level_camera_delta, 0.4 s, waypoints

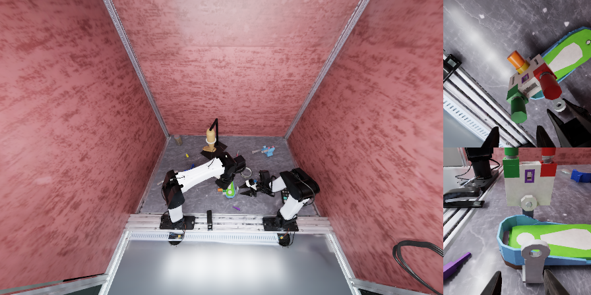R 143 822 314, -97 23 -11, -11 3 99, 38. L 26 697 295, -1 100 -2, 59 3 81, 34. Camera 873, 1 77 64, 100 -1 0

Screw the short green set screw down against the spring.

R483505510505503498499 L500500500500500500499
